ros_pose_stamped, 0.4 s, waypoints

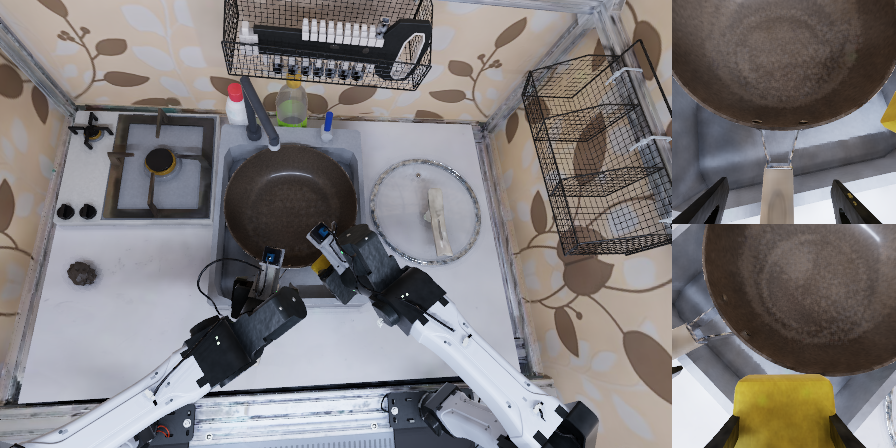R 294 -73 164, 37 35 -86, 70 -71 1, 52. L 260 49 149, 60 -14 -79, -22 -98 1, 71. Camera 143 9 862, 32 -13 -94, -4 -99 12
right_pose: {position: {x: 0.2943, y: -0.0726, z: 0.1641}, orientation: {x: -0.892, y: -0.366, z: -0.247, w: 0.098}}
right_gripper: {position: 0.0521}
left_pose: {position: {x: 0.2596, y: 0.0494, z: 0.1489}, orientation: {x: 0.939, y: -0.103, z: 0.325, w: 0.039}}
left_gripper: {position: 0.0707}

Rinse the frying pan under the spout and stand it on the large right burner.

right_pose: {position: {x: 0.3460, y: -0.0529, z: 0.1647}, orientation: {x: -0.861, y: -0.431, z: -0.240, w: 0.122}}
right_gripper: {position: 0.0415}
left_pose: {position: {x: 0.2546, y: 0.0539, z: 0.1475}, orientation: {x: 0.944, y: -0.101, z: 0.312, w: 0.031}}
left_gripper: {position: 0.0703}
